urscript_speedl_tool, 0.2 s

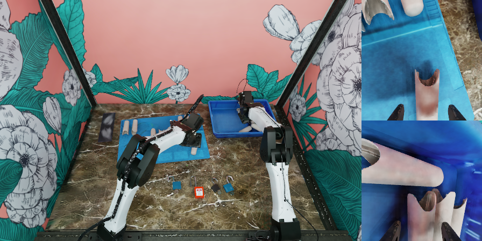R 409 857 735, 46 76 47, 82 -56 11, 45. L 73 845 551, 26 89 37, 96 -19 -21, 49. Camera 891, 1 77 64, 100 -1 0

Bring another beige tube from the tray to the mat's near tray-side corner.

speedl(in_tool([-0.014, 0.000, 0.015, -0.01, -0.02, 0.00]), a=5) # right
rq_move(134) # right
speedl(in_tool([-0.041, -0.002, 0.042, 0.02, -0.11, -0.03]), a=5) # left
rq_move(121) # left
